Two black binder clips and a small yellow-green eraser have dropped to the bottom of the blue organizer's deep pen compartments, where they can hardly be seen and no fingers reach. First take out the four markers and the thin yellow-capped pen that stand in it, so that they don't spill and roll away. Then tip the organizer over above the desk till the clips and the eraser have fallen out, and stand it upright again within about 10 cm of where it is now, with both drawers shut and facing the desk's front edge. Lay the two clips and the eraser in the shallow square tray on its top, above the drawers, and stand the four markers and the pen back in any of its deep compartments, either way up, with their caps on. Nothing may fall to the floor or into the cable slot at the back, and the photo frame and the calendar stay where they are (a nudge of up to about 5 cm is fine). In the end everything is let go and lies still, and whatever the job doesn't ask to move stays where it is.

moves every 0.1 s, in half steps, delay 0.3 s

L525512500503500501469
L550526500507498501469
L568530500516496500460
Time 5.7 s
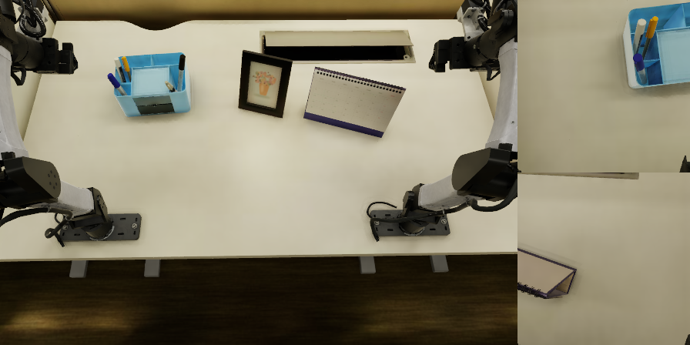C565 R613672398499589546600499505092 L392671390499587549600500501092

L569522497522492499474
L562516496522488499488
L559520500524486498500
L559524504528484496500
L557526501529484495500
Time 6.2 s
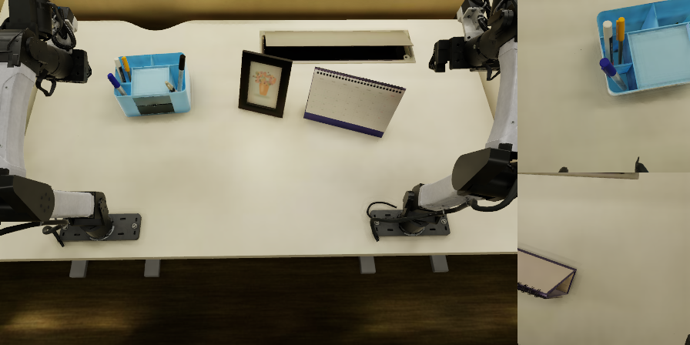C565 R613672398499589546600499505092 L405678392502584554600501495037

L549520507529482495500
L539516513528482496500
L530512518524482498500
L521508514521484500500
L507498510515486499500
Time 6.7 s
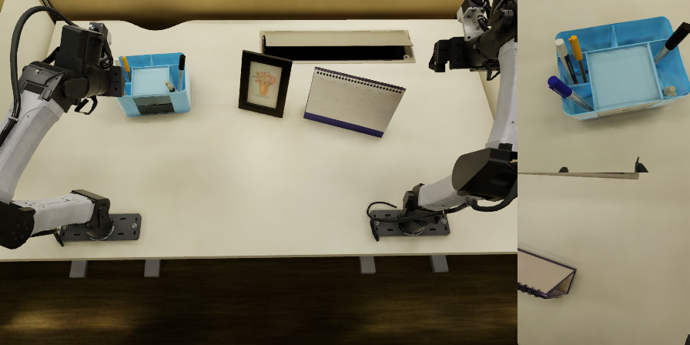C565 R613672398499589546600499505092 L421686393503574568600499495036

L495492516511488499500
L494490522509492500500
L495492525506494499500
L497496524
L495494523504496500500
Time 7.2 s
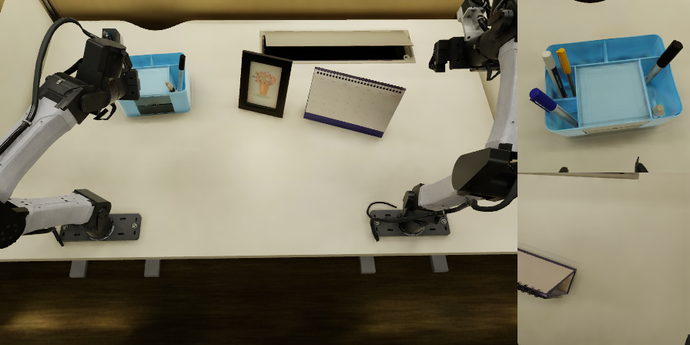C565 R613672398499589546600499505092 L426688396501567574600499500036

L495488525506496499500
L497486524506498499500
L497486520
L497484515
L499480512506500499500
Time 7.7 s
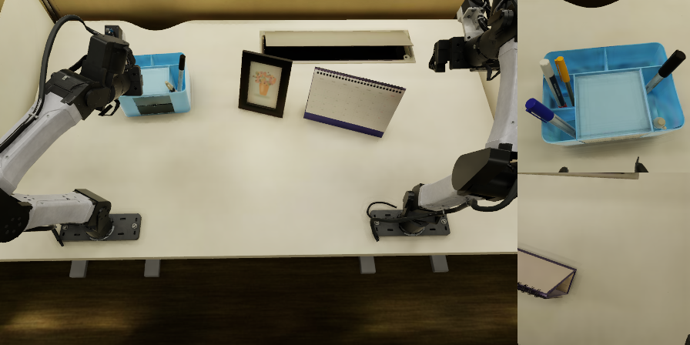C565 R613672398499589546600499505092 L427690399499567575600499502036

L499480512506500499500
L499480512506500499500
L499480510506500499500
L500478509505500497500
L500478509507500496500
L500478509507500496500
L499478510507500496500
L499478510505498497500
L499478510506498499500
L500478509506500499500
L500478509508500498500
L500476509508500498500
L488482504514504492500
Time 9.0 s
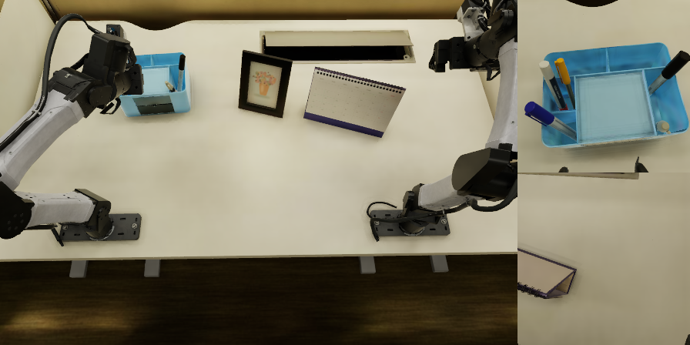C565 R613672398499589546600499505092 L426691401499567574600500502036

L478490501519508485500
L464504497525516479500
L465510498528522476500
L464522501528530476500
L465532503528536476500
L468542504523538479500
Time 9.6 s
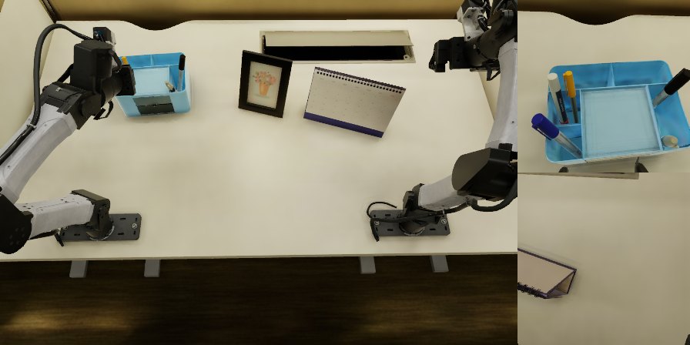C565 R613672398499589546600499505092 L421691402505557582600491501036

L476548502518540479500
L483544502515538481500
L480546504515538478500
L474544507519536476500
L479538502517534477500
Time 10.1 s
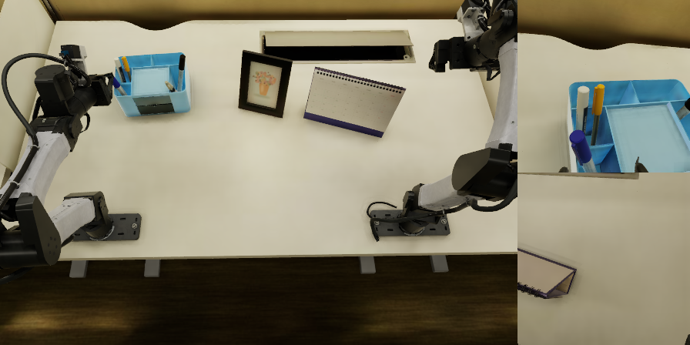C565 R613672398499589546600499505092 L406700406519540590597477489036

L510530522511528483500
L535514547510522490500
L538514550505514493500
L534512545502508495500
L518498538
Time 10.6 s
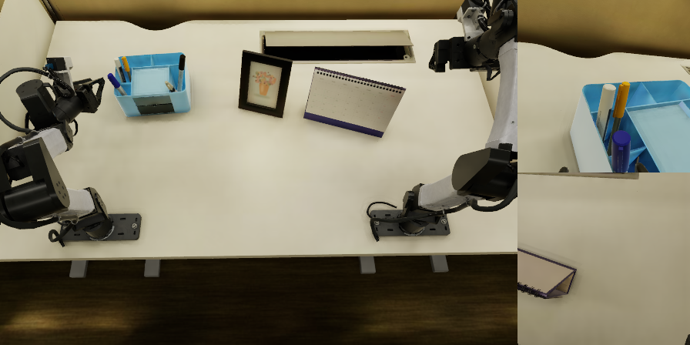C565 R613673398499589546600499505092 L399709411535526590591469473036

L510488535506500499500
L504482532509498500500
L503478530509498500500
L500476525507498501500
L498474522507498501500
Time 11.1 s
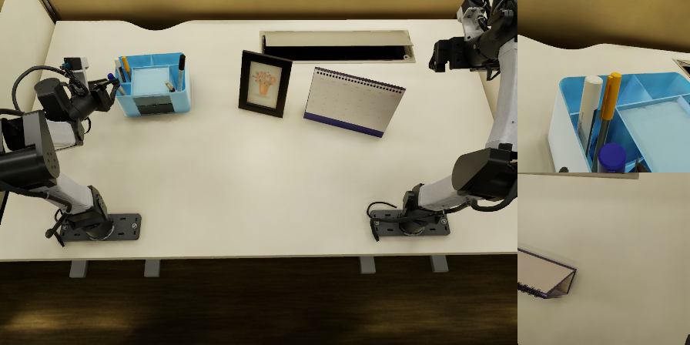C565 R613673398499589546600499505092 L405716416541526587589465469036

L499480514507500501500
L504490507504504500500
L504490507503504501495
L504488507504504500495
L504486507504504500494
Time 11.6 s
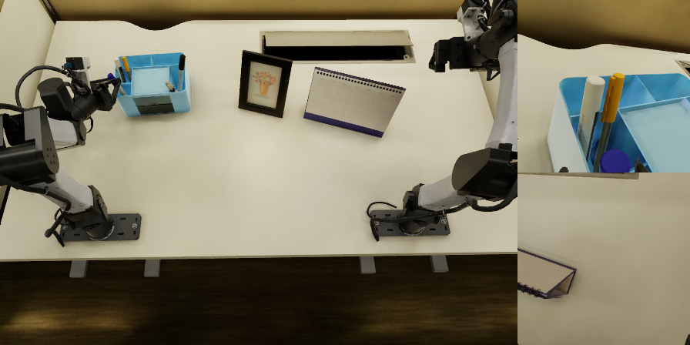C565 R613673398499589546600499505092 L405717417540527588589465470036

L504486507504504500494
L504486507504504500494
L504486507504502500494
L502486508504502500494
L499488507503500501494
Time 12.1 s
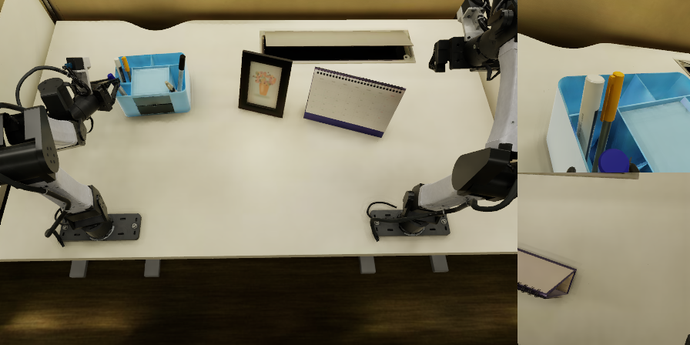C565 R613673398499589546600499505092 L405718417541527587588465469027

L498488508503500501494
L496488509504500503494
L496488509504498503494
L494488510504498503494
L494488510504498503495
